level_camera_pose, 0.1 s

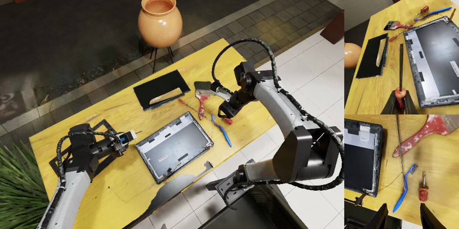R 217 668 312, -25 97 3, 68 15 71, 47. L -154 646 203, 66 50 55, 42 36 -83, 13. Camera 792, 0 91 41, 100 0 0
R554667328475597503568515571047 L461662301566550555542536417013

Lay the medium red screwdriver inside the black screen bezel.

R568676334498597523566484573047 L454666298558566548561504421000
